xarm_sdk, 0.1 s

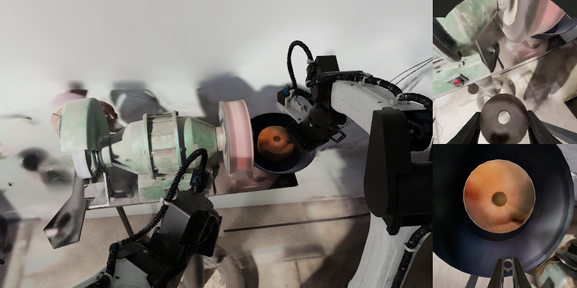R 400 -255 79, 23 8 -97, 36 -93 1, 10. L 263 5 98, 67 -35 -65, -47 -88 -1, 53. Camera -74 43 765, 60 -12 -79, -20 -98 0
right.set_servo_cartesian([399.6, -255.3, 78.6, 179.5, -14.4, 21.1])
right.set_gripper_position(94)
left.set_servo_cartesian([262.5, 5.3, 97.8, -179.3, -49.2, -28.8])
left.set_gripper_position(483)

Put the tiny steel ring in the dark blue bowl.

right.set_servo_cartesian([399.5, -254.3, 65.5, 180.4, -14.2, 21.5])
right.set_gripper_position(40)
left.set_servo_cartesian([273.4, 5.4, 111.3, -178.5, -53.0, -26.8])
left.set_gripper_position(118)
